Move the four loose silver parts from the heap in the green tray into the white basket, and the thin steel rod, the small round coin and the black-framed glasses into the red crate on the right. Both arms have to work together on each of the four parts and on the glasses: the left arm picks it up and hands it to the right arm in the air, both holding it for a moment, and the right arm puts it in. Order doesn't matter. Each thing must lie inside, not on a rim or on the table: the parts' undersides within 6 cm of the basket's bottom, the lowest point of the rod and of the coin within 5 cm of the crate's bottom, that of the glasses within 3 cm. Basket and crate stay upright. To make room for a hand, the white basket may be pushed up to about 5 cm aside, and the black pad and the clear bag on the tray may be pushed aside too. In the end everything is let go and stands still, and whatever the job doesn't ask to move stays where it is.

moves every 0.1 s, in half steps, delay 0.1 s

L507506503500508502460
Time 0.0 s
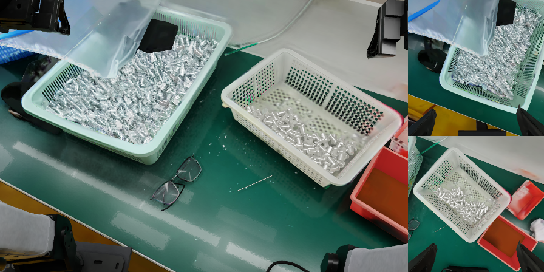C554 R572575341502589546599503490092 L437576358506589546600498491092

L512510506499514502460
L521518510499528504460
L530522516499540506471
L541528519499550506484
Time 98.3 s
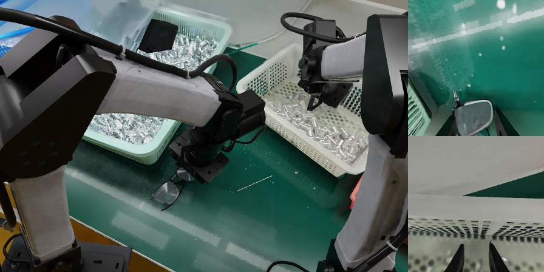C554 R579645388547576546570500428027 L493650337478596516574527439040

R495478503
R495478503
R495478503
R493478504
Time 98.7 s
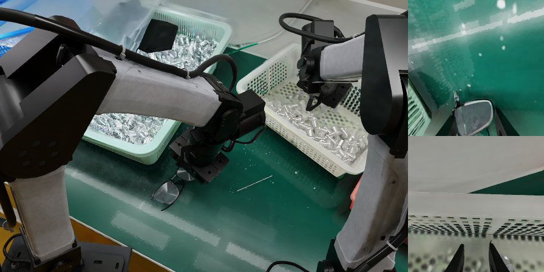C554 R579645388547576546569500428027 L493650337478596516574527439040

R495478503
R497480503
R499482502
R499490502
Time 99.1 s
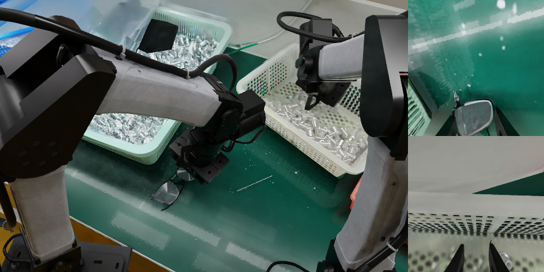C554 R578643388548574547570500428027 L493650337478596516574527439040

hold
hold
hold
R497480495500496500500 L498482500
R493460489502492500500 L498464500500498500500
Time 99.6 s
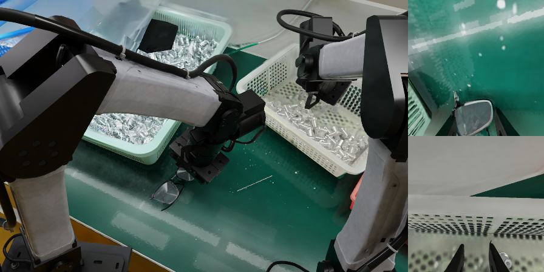C554 R578642388548574547570500428027 L493650337478596516574527439040

R488422482503486497500 L503430503501492494500
R482398477504478493500 L517398512505486485500
R475396463504470491539 L541378527509476469500
R472406451504466491539 L556370538511468460500
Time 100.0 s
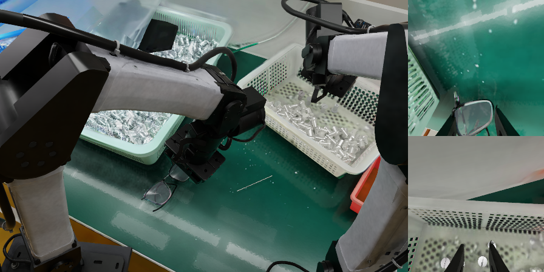C554 R577628384548571552573501431037 L491644334472595511574529440040

R469444435500464492518 L559392544509464461500
R468474432498464490500 L559416544506466464500
R465494428496464491500 L557432540504468466500
R465496430496464493500 L554444539501468471500
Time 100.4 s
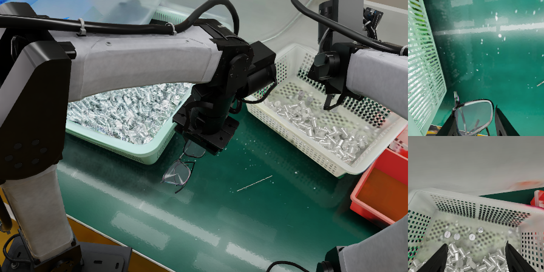C554 R573616372544566561581500442065 L499630341485598511586519453040

R466492432498466492500 L551450535500468473500
R464492432500466492500 L552450537500468473500
R471502455497472495500 L537456528501476477500
R473504453494474493500 L537454528501476477500
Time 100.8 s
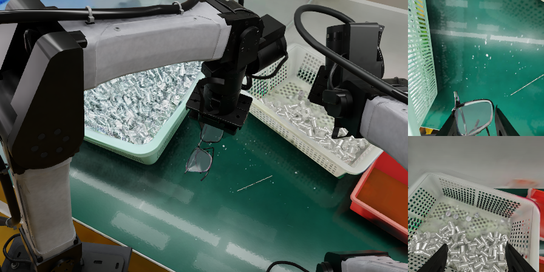C554 R569612359538563568588497453065 L506626345493599509594510466040

R469506446494472493500 L540450532501474477500
R465500430498468492500 L548444538502470473500
R474498457499474494500 L536454531501476479500
R466500459499474494500 L533452527501476479500
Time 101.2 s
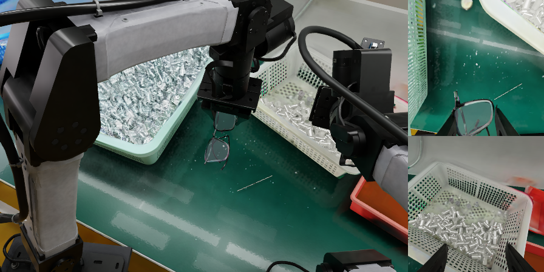C554 R566610348533560573593495462065 L512622350500600508597502477040

R458506450494472493500 L538450532501476477500
R453504441496472493500 L541446536502474475500
R447494447501474494500 L536450533501476477500
R441496450500478492500 L528454524501480479500
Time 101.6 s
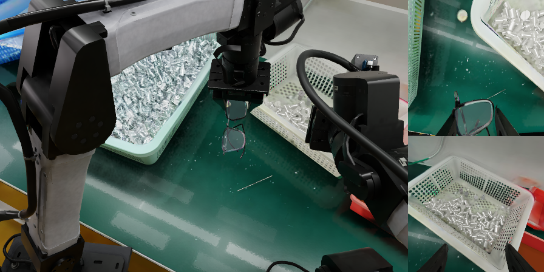C554 R559609338524559577597492476065 L518618354506599509599495488040

R447496457500484492500 L523460521500484484500
R447494465501494494500 L512464516501488485500
R442488470503500495500 L508468515501492487500
R437476478510502500500 L505470511504494489500
